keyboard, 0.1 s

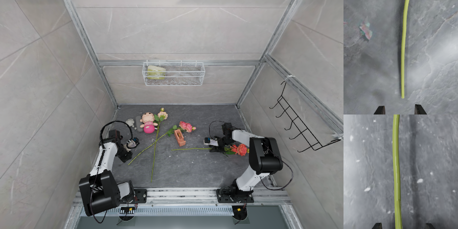R 283 859 411, -49 87 4, 6 -1 100, 40. L -277 807 332, 13 98 14, 76 -1 -66, 30. Camera 889, 0 76 65, 100 0 0

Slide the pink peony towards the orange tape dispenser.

R> d1 r13 w1 L> x1
